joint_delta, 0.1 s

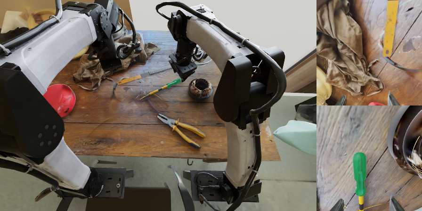R joints 20 134 120 -78 1 80, 422 -75 79, -2 -2 -100, -86 -51 3, 50. L joints -10 110 94 -59 -12 60, 427 196 139, 29 17 -94, -87 -35 -33, 45. Camera 65 7 580, 39 1 -92, 2 -100 0

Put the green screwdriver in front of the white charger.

R505507489526496516499 L507492498503514507501
